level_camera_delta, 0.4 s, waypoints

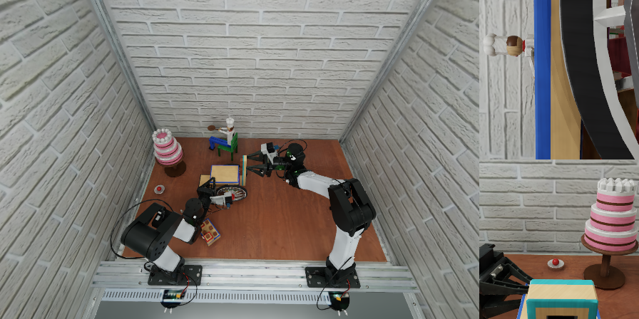R 48 648 493, -100 -1 1, 1 -2 100, 53. L -107 743 461, 27 0 96, 2 100 0, 15. Camera 889, 1 79 62, 100 -1 0

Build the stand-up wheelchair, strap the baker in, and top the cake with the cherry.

R496503500498500499501 L500500501500500500485
